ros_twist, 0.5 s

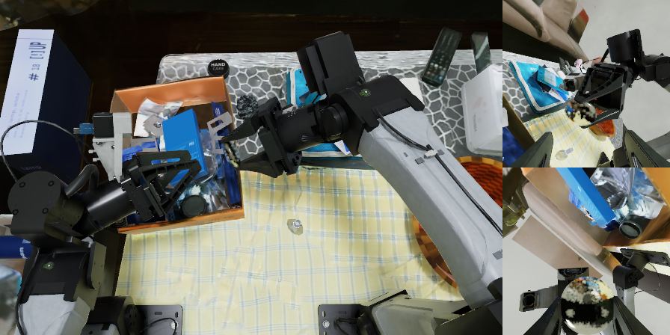R 260 22 231, -9 86 -50, -67 -43 -60, 47. L 235 91 253, 50 -86 -4, -54 -35 76, 69. Camera 52 -2 719, 35 0 -94, -1 -100 0

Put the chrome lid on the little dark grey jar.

right_twist: {linear: {x: 0.000, y: 0.019, z: 0.016}, angular: {x: 0.10, y: 0.06, z: 0.01}}
right_gripper: {position: 0.040}
left_twist: {linear: {x: 0.004, y: -0.010, z: 0.000}, angular: {x: -0.05, y: -0.03, z: -0.01}}
left_gripper: {position: 0.068}
